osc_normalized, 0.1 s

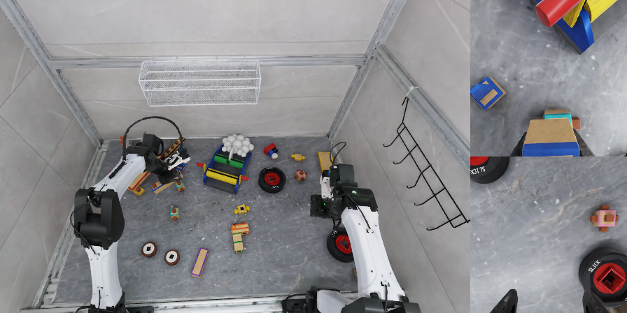R 267 -345 180, 33 -5 -94, -14 -99 1, 54. L 483 166 79, 23 -43 -87, -87 -49 1, 31. Camera -67 -30 912, 61 -4 -79, -5 -100 2

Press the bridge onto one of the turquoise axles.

[0.000, 0.000, 0.000, 0.000, 0.000, 0.000, -0.23, 0.003, 0.000, 0.002, 0.000, 0.000, 0.000, 1.00]
